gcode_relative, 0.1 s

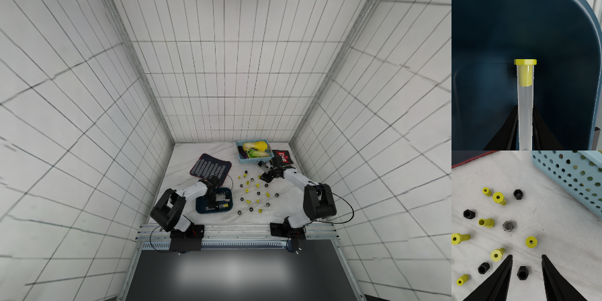R 340 -208 71, 33 35 -88, 71 -70 -1, 44. L 140 125 30, -23 -35 -91, -96 -9 28, 18. Camera -126 69 923, 64 0 -76, -1 -100 0

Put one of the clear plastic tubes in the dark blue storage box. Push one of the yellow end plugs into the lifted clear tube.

T1 G91 G1 X-0.1 Y0.1 Z0.4 A0.0 B0.0 C0.0 S43.2
T2 G91 G1 X-0.5 Y0.7 Z-0.6 A0.2 B0.1 C-0.3 S3.3
